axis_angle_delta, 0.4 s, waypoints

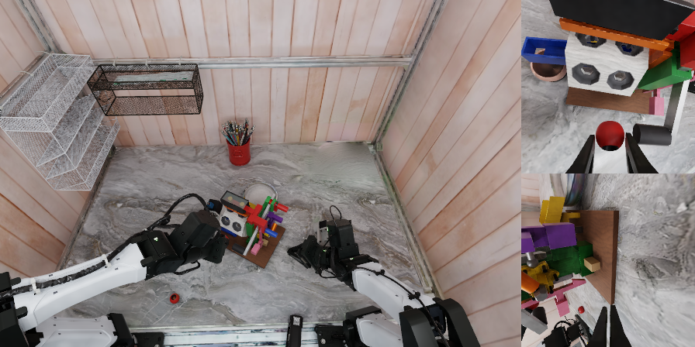R 230 -155 59, 41 70 -59, -29 -51 -81, 1. L 230 51 140, 50 -38 -78, -39 -90 19, 27. Camera -115 -55 858, 63 -1 -77, -3 -100 -1

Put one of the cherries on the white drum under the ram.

right position: 0.0 0.0 0.0; rotation: -0.32 -0.34 -0.88 0.1; gripper: 0.2
left position: 2.4 -2.4 0.7; rotation: -0.73 -0.67 0.16 6.3; gripper: 2.5
